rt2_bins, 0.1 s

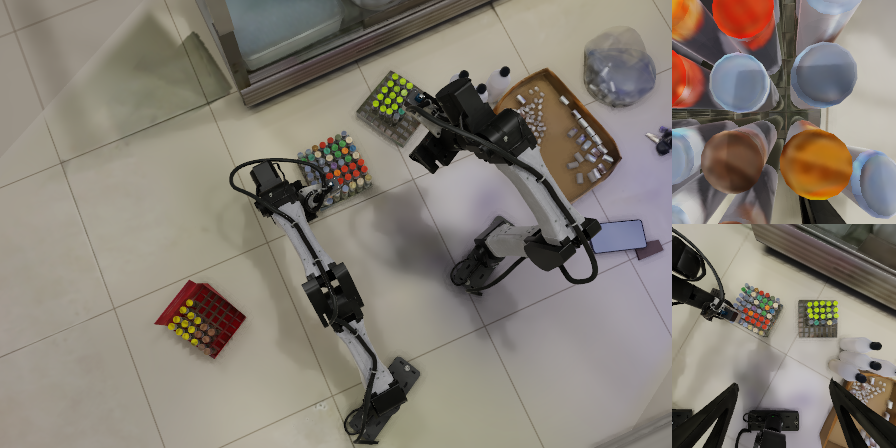R 267 -259 308, 46 1 -89, 0 -100 -1, 92. L 424 -56 20, -15 -41 -90, -89 45 -6, 24. Camera 179 174 1436, 11 -16 -98, -80 -60 0

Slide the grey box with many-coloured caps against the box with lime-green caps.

0 128 128 128 128 128 128 0 126 127 128 129 130 131 191
